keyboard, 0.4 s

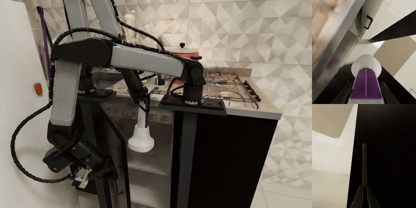R -145 473 452, 53 84 11, -21 0 98, 8. L -43 290 624, 35 94 2, 31 -9 -95, 46. Camera 703, 0 40 92, 100 0 0

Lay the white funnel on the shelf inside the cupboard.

R> x6 L> a8 f53 s2 i4 e6 j5 x27
